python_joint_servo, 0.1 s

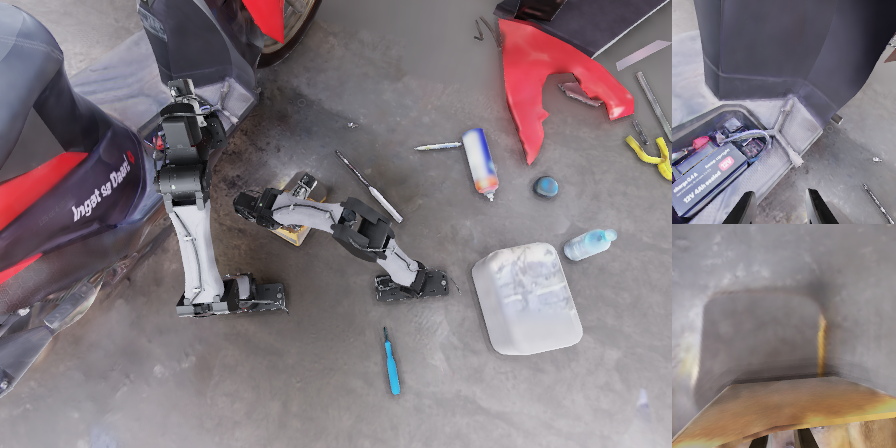R joints 64 119 91 -66 32 106, 243 71 68, 44 -29 -85, -64 -76 -7, 15. L joints 0 77 111 -68 0 -8, 336 236 426, 83 1 -56, 9 -99 12, 32. Camera -164 -5 1298, 27 -2 -96, -8 -100 0
right.servo_j([1.111, 2.077, 1.590, -1.145, 0.562, 1.849])
right.gripper.move(0.015)
left.servo_j([0.007, 1.338, 1.935, -1.179, 0.008, -0.147])
left.gripper.move(0.032)

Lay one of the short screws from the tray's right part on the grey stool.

right.servo_j([1.106, 2.107, 1.541, -1.069, 0.563, 1.844])
